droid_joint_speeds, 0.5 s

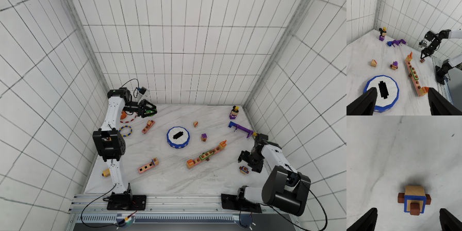R joints -17 76 45 -57 -1 14, 190 -379 62, 4 1 -100, -59 -81 -3, 78. L joints 3 118 122 -91 76 63, 399 164 324, 7 -97 -25, -91 -17 39, 62. Camera -129 61 893, 65 0 -76, 0 -100 0

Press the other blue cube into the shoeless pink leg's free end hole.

[0.00, 0.00, 0.00, 0.00, 0.01, 0.00, 0.16, 0.00, 0.00, 0.00, 0.00, 0.00, 0.00, 0.32]
